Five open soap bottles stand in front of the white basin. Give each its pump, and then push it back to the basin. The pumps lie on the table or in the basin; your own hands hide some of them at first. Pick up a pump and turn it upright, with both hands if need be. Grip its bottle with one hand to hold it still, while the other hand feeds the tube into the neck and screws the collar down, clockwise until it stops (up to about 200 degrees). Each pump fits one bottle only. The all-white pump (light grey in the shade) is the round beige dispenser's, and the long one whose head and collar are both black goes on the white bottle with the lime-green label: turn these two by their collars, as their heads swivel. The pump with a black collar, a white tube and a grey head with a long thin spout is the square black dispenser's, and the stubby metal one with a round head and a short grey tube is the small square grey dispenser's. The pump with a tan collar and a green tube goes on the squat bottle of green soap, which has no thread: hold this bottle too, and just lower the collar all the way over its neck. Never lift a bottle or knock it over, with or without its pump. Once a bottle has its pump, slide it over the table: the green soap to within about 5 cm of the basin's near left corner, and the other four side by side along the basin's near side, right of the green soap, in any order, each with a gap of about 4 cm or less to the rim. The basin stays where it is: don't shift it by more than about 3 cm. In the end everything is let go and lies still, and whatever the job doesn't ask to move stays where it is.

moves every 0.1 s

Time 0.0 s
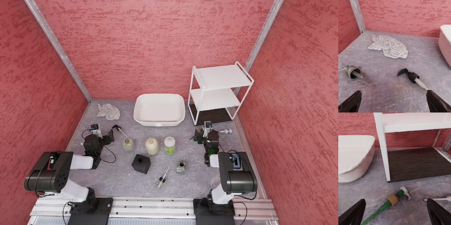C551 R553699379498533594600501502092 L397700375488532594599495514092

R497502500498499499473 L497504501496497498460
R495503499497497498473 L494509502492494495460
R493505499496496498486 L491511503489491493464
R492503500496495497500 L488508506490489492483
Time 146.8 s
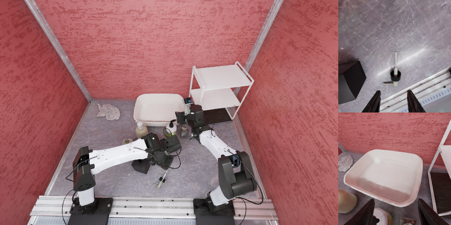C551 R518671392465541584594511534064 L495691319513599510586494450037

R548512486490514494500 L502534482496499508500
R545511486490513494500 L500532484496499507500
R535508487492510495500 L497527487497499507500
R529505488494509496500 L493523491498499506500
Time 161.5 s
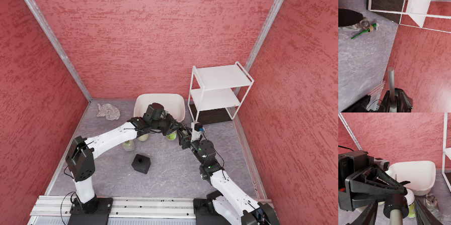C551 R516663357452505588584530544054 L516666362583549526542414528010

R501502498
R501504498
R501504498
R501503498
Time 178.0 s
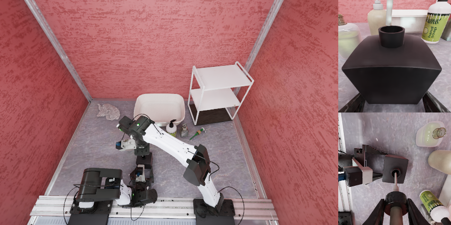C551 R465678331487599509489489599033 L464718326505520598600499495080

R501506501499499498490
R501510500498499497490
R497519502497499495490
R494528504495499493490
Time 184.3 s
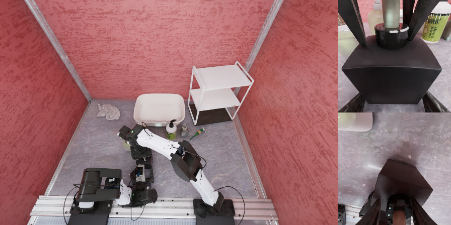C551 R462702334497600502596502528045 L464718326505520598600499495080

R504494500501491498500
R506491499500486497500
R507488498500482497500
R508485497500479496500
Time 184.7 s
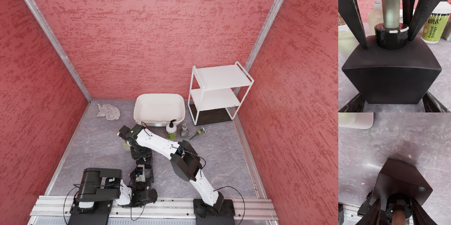C551 R463702334499600501595501532045 L464718326505520598600499495080

R507475499501475498505
R503464501502473499505
R498450506506473504517 L504500503
R497444508509475507514 L507500506500499501490
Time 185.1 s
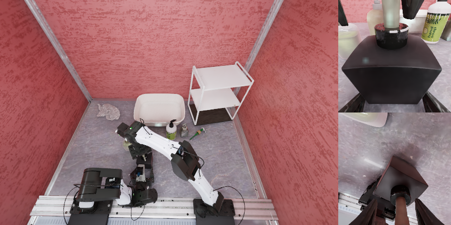C551 R461696334497600502588502548060 L465718326505520598600499495080

R502457505508480505507 L506500505
R514463515509488504491 L508500507
R524463526511495504495 L508501509500499501490
R531460535513501505491 L511501512
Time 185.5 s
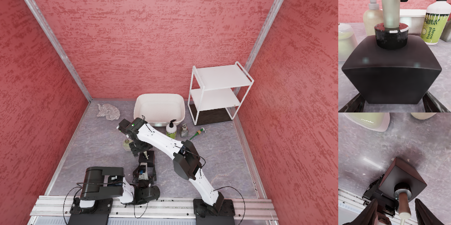C551 R464693338496600503586502551055 L468718329504520598600499496080

R534459540516504507491 L513500515500498500490
R533461539517506507491 L514500516
R531465537517506507491 L515500517
R530470537517508507491 L515500518
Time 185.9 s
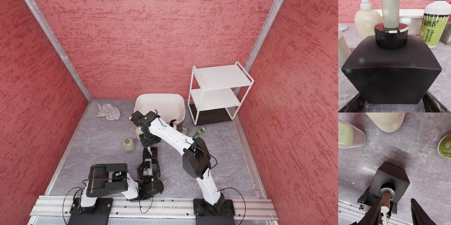C551 R475690349494599511592501539042 L473718334502521598600500498080

R533474537518510506492 L515500519
R530475534517510506500 L513500518
R530477532518512506500 L513500521
R530480531519514506500 L513500523
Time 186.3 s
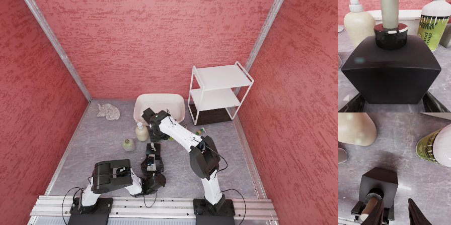C551 R485692356495598518597501525036 L476718340501520598600500499080

R524479525517511505500 L511501519
R523480524517513505500 L510501521500502498490
R523483522518515505500 L509502524500503499490
R530486517517518505500 L508503530500503499490
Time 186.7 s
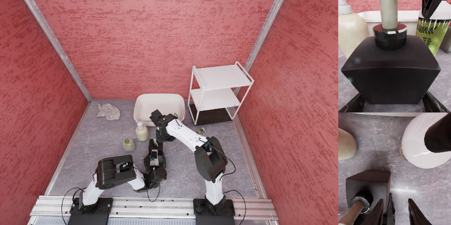C551 R494696359497597524600501507036 L480718347502520598600500498080

R532485516517520505500 L507503533500504499490
R533481516517521506500 L504504533500504499490
R534480515516521506500 L502504532500504500490
R538481514514520506500 L500505531499503500490
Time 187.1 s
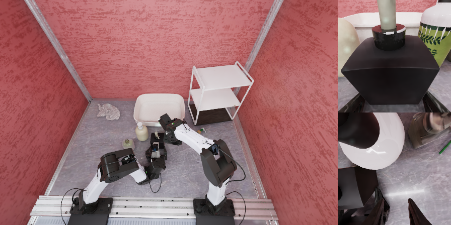C551 R507702359502596529598505480036 L482717359505519598600500495080

R541483515512518505500 L499505530
R532481515511513504500 L498506522
R531481519509511503500 L497506517
R531482523508511503500 L496507515
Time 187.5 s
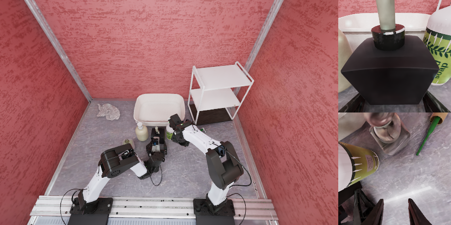C551 R517704361504595530592508462036 L482717367506520598600499494081

R532483522507510503500 L495507514500499500490
R534487523505510503500 L494507512
R533489524504509502500 L493507509
R533491527503509502500 L493506507
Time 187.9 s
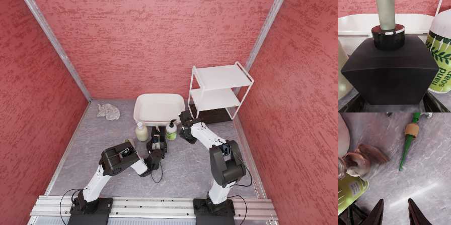C551 R531705367506596529582511444036 L482717371508519598600499493081

R531493530503508501500 L493506505
R526490531504506501500 L493507503
R521487528506503500500 L493506502499497500490
R517486526506501500500 L493507501499497500490
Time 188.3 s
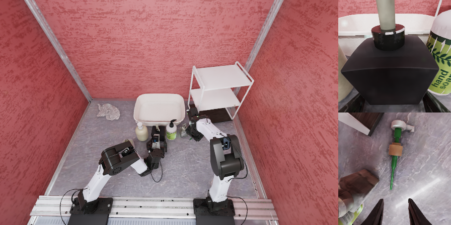C551 R540709372507597525574512433036 L482717372508519598600499492081

R514485523506500499500 L493507501499497500490
R512484522506499499500 L493507501499497500490
R508482518506497498500 L493506501499497500490
R505484515506496498500 L493506500
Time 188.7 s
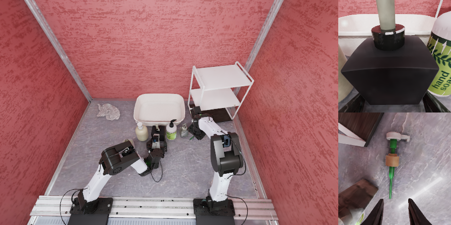C551 R543710375507597524570512430036 L482717372508519598600498492081

R502487513506495497500 L494507500
R502490512505495497500 L494507499
R503492511505495497500 L495507499
R504493510504495497500 L495507499498499502490
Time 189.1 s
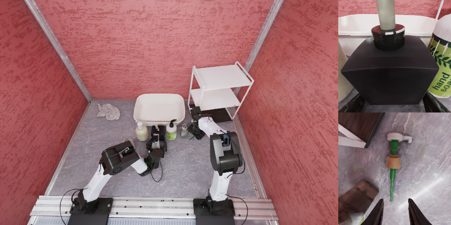C551 R543712376507597525570513430036 L482717372507518598600496493081

R504492509504495497500 L495507499498499503490
R504491508504495497500 L495507499498499503490
R504489507504495496500 L496507499498499503490
R504488507504495496500 L496507499498499503490
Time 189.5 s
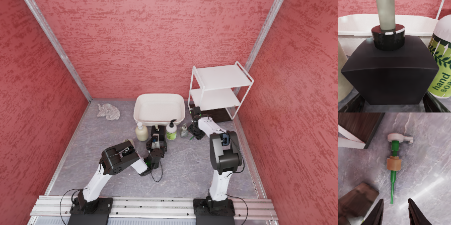C551 R543713377507597525570513430036 L482717372507518598600496493081

R504488507504495496500 L496507499498499503490
R504488507504495496500 L496507499498499503490
R504488506504495496500 L496507499498499503490
R503488506504495497500 L496507499498499503490
R502488506504497498500 L496507499498499503490
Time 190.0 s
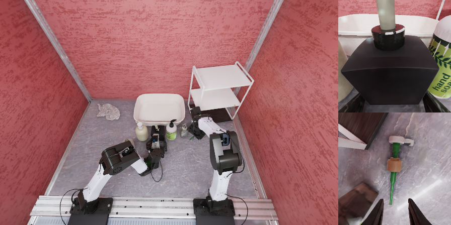C551 R544712377508596525573512432036 L482717372507518598600495493081

R501489505503498499500 L496507499498499504490
R501489505503499500500 L496507499498499504490
R500490504 L496507499498499504490
R500493501 L496507499498499504490
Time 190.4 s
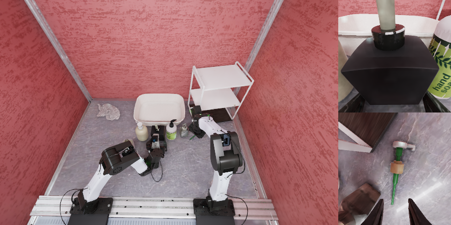C551 R544710378508596528574513434036 L482717372507518598600495494081

R500498499 L496507498498500504490
L496507498498500504490
R499502498 L496507499498500504490
R500502498 L496506499498500503490
R499502498 L496506499499500503490
R500502498 L496506498499500503490
R500502498 L496506498499500503490
R500502499 L496506498499500503490
R500502499 L496506499499500503490
R499502499 L496506499499500503490
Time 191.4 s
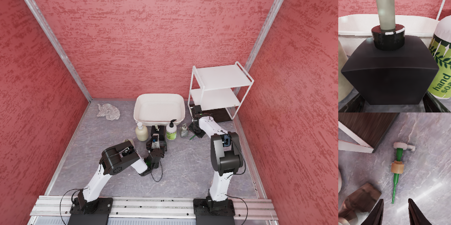C551 R544709379508595529574513434036 L482717372507518598600496494081

R500504501503505500495 L497505499499500502514
R500506503507509501495 L498504499499500501512
R501508505511513501490 L499504499499500500511
R501506507513514500492 L503497499
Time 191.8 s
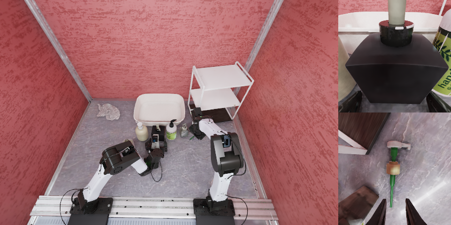C551 R546712377510595531568516429026 L481719372506520598600498494091

R501509514512511500500 L503497499
R501514518509507500500 L503497499
R500520517506503499500 L502494494500499497500
R501528513503502499500 L500492489
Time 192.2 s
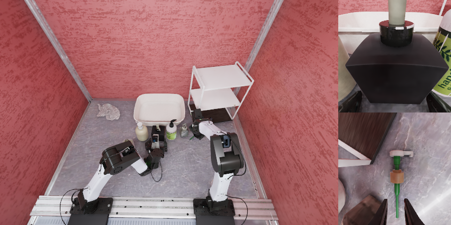C551 R546714382512592538563523426024 L481719372506520598600498495091

R502532508 L499486481500499498500
R502528505 L500482474
R501520504 L500481476
R501515503499501499500 L506475479502500497500
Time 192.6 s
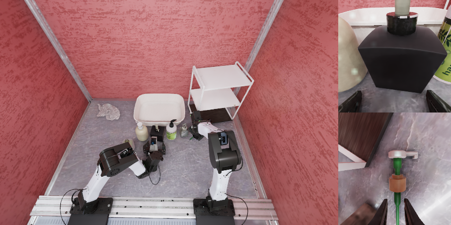C551 R546719383512591539563523426024 L477720367503524597600501497091

R501514501 L509470484504501495500
R501515500 L512468485504502495500
R501513500 L514465487505503494500
R501512501 L516463488506503494500
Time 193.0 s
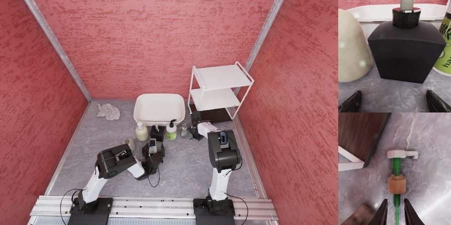C551 R546720383512592538563523426024 L476720364501526597600502498091

R502512501 L516461489507503493500
R502512501 L517460490507503493500
R502512502 L517458491507503492500
R502512501 L517459494508503491500
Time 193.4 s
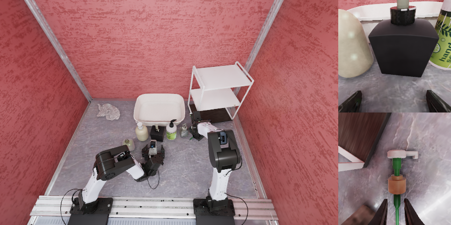C551 R546720383512592538563523426024 L476720361501527596600504497091

R501512501 L517459496508503490500
R501511501 L517459498508502490500
R502511501 L517459498508502490500
R501509501 L517459498509502489500
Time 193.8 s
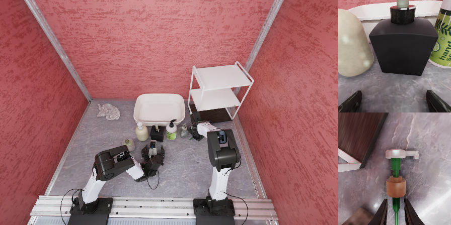C551 R546722383512592537563522425024 L476720360501528596600505497091

R501505501 L518459499509503489500
R501502501500500499495 L516462500508502490500
R501501500500500499495 L511469501507501491500
R500501500500500499490 L506480502505500494500
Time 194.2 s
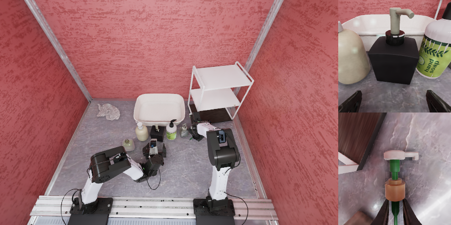C551 R547723384513592537563521425020 L479712360505522597600498496091

R500500499500500500490 L504491502503500497500
R499500499500500500492 L502498501
R499500499500500500494 L502500500
R499500499500500500495 L502501500
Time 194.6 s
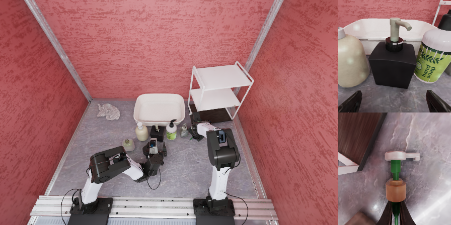C551 R547723384514592537563521425010 L480709360505519598600495496091

R499501499500500500495 L501502500
R499501499500500500495 L501502500
R500500499500500500505 L501502501
L501502500
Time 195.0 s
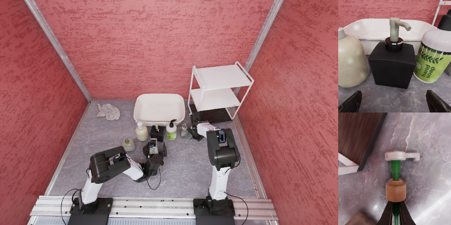C551 R547723384514592538562521425010 L480709360505519598600495496091

L501502500
L500502500
L500503500
L500503500
L500503500
L500503500
L500503500
L500503500
L500503500
L499503500
L499503500
L500502500
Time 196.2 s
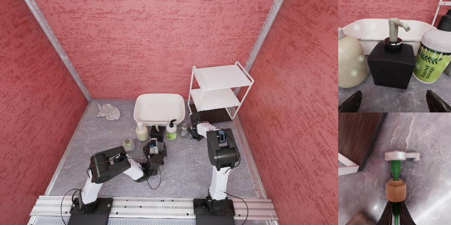C551 R547723384514592538562522425010 L480709360505519598600495496091

hold
hold
hold
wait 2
R499498495498500500500 L500501498496503501495
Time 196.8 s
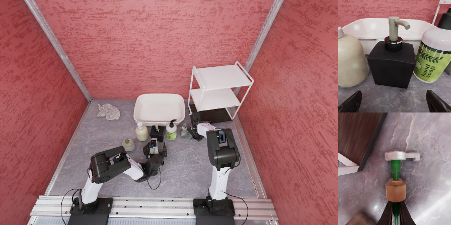C551 R547723384514592538562522425010 L480710360505520598600496495090

R500495492 L500502495493505503495
R500492489497500500500 L499501493490506504490
R500489487496500500500 L499496492489507503490
R498475492500500500500 L497491490487507502490
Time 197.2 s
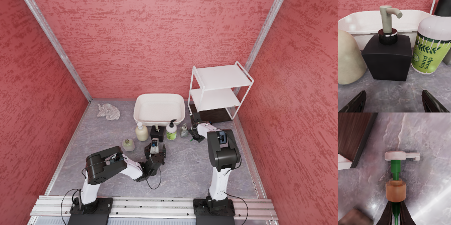C551 R547723380514593534563518424010 L481711358510529595599501490077

R495461498505499500500 L495490488486508502490
R494457504508499500500 L493493488487507502490
R484458498512494499500 L491494487486507502490
R477464489514490497500 L490495487485506503490
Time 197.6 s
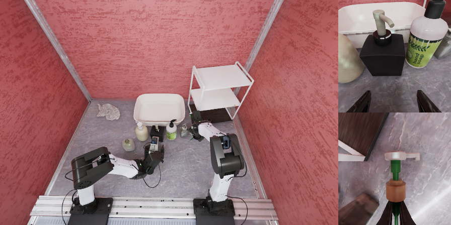C551 R545714377514592538565521427010 L482707355516540590598501482063

R476471486513489496500 L489495487486506503492
R473472489516486496500 L489491486485506502500
R471473493520484496500 L490487484483508502500
R478478498517487497500 L492488488487506501500
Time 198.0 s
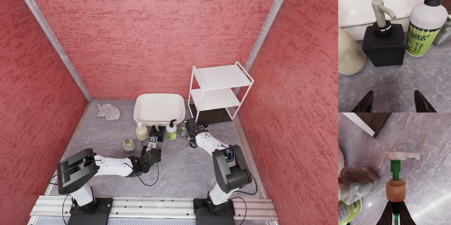C551 R537710367511588547576523439010 L479705351520553582597502475057

R475476498519486497500 L493484486486506500500
R472475499521485497500 L493484483485507500500
R466476492523482496500 L490481480482508500500
R461474491525480497500 L488477478481509499500
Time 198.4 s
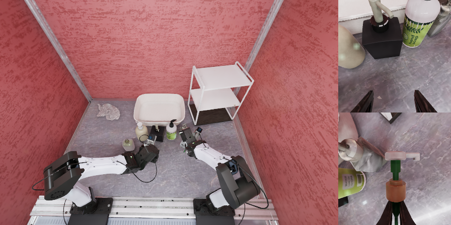C551 R530710360506582556584526453010 L477702348524564573595500469057

R461473495526481498500 L487477476480510500500
R460473496526482499500 L486480473480510501500
R458472497526482499500 L484482470479511501500
R457471496526482500500 L483482468479512501500
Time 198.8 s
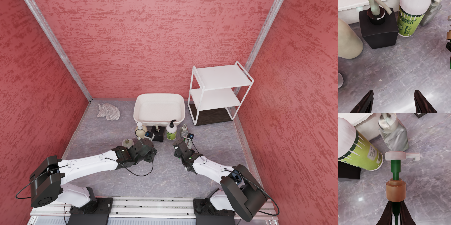C551 R518709351494571570594527481010 L474695341530577556592492461057

R456470494526482501500 L481481467479512501500
R456469493526482502500 L482480466480512500500
R467470500522488504500 L486485474485510500500
R466469499521488504500 L485486473486510499500
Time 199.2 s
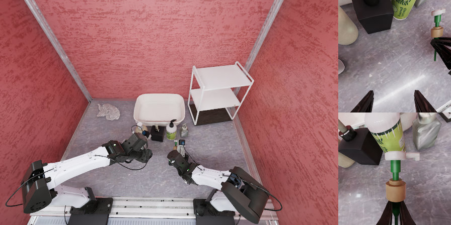C551 R508708345482561577597525502010 L470691335534585540589486456057

R463469495522487505500 L484485472485510499500
R466472495519489505500 L487484477488508498500
R465474491518488504500 L487480476488508497500
R464474489519488504500 L485480473487510496500
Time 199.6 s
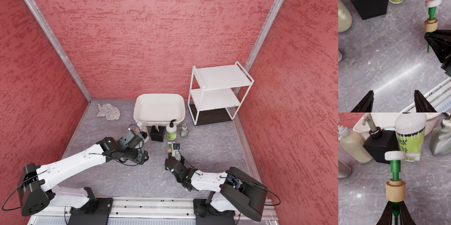C551 R499705340471550582595523520010 L466688329535590524585480452057

R467477489516489504500 L486482476489508497500
R466477486516488504500 L485481474488509496500
R464475485517488505500 L485481471487510496500
R466476485516489505500 L486483474488509496500
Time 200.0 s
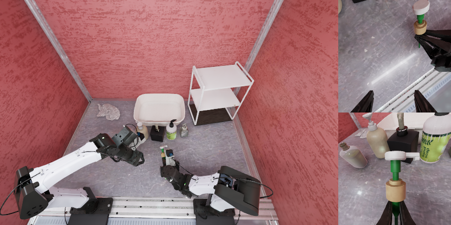C551 R490705333459542581591517537010 L461685323537592510582472450057

R466477482516488505500 L486482472488509495500
R465474480516488506500 L485482470487509495500
R466475480515489506500 L486483472488508495500
R465475478515488506500 L486482471488509495500
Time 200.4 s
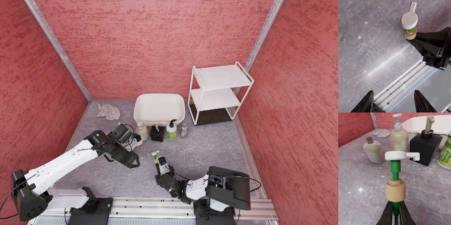C551 R481704325448534578585510552010 L457682317539592497578465449057

R465475476515488506500 L486482469488509494500
R466477476514489506500 L486483471488508494500
R465476473514488506500 L488484473489507494500
R465475473514489507500 L491486477491505493500
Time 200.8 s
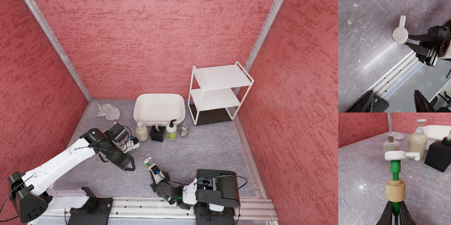C551 R474704315438528573577501564010 L453680312540590484575458449057

R464473473514489508500 L493487479492504493500
R471473482511492509500 L495488484494503494500
R475475485508494509500 L497492485496503495500
R477478486507495509500 L499496487497502496500
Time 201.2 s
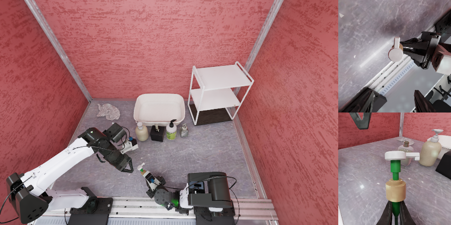C551 R468702309431522569570494571010 L452679309542588479573453449057

R477482484506494508500 L500498488498502496500
R479484485505495507500 L500499488498502497500
R481483488504496507500 L500500488498501497500
R482481490503497508500 L500500489498501497500
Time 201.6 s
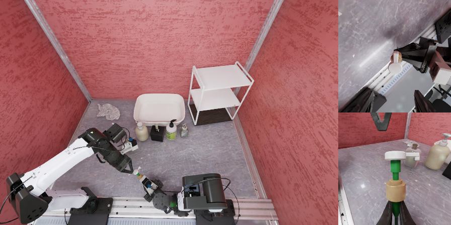C551 R465703305428520567566491574010 L452679309542588478572453450057

R483483491503497508500 L500500489498501497500
R484485491503497507500 L501500489498501497500
R484486490503497507500 L501500489498501497500
R484485491502497507500 L501499490498501497500
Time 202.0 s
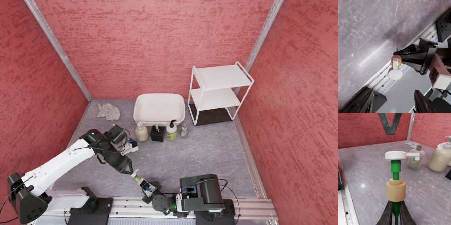C551 R462703302426519565564489576010 L452680308541588477572453449057

R486484493502498508500 L501498491499500497500
R488484496501499508500 L501498491499500497500
R489485497501499508500 L500498491499500497500
R489485497500499508500 L499498492498500497500
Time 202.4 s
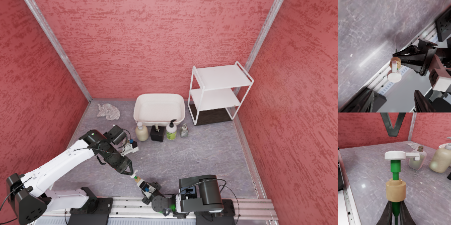C551 R462702302426518564563489577010 L452680307542588477572452449057

R489485497500499507500 L500497493498500497500
R491487497500499506500 L500498496
R495491498500499505500 L500500497
R498495499
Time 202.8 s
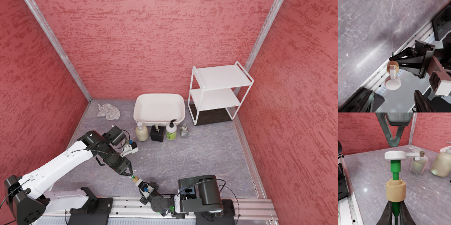C551 R459699301424514564563492577010 L453680306544586476570450449057

hold
hold
hold
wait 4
L507512500502499501500
